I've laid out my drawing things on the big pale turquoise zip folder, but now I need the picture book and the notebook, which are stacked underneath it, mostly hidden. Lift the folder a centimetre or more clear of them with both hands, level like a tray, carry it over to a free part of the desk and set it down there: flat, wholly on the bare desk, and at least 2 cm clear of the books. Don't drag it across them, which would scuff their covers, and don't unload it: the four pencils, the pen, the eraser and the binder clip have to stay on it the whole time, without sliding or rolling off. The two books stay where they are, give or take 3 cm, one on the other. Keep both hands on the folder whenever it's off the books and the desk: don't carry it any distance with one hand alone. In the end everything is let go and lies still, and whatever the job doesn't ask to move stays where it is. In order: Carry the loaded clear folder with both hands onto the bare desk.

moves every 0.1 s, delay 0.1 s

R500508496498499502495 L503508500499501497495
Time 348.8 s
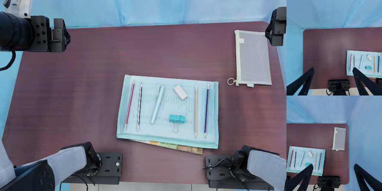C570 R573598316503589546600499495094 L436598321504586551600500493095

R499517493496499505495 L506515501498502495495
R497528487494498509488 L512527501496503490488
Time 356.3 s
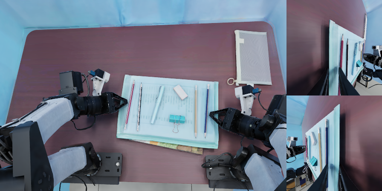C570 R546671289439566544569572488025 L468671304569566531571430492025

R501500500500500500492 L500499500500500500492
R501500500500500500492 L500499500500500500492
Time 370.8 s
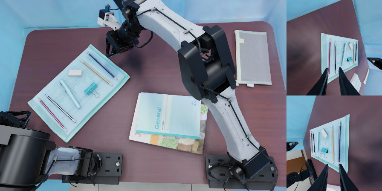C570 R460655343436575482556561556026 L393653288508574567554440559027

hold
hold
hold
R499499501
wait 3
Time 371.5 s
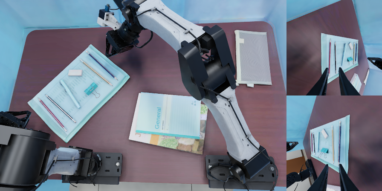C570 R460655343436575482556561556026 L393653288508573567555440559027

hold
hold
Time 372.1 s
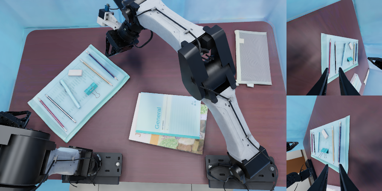C570 R460655343436575483555561557026 L393653288508573567555440559027

hold
hold
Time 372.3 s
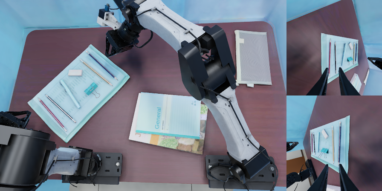C570 R460655343436575483555561557026 L393653288508573567555440559027

hold
hold
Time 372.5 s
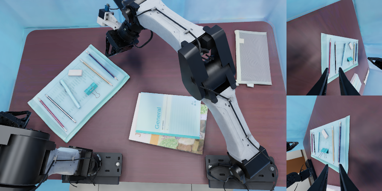C570 R460655343436575483555561557026 L393653288508573567555440559027

done
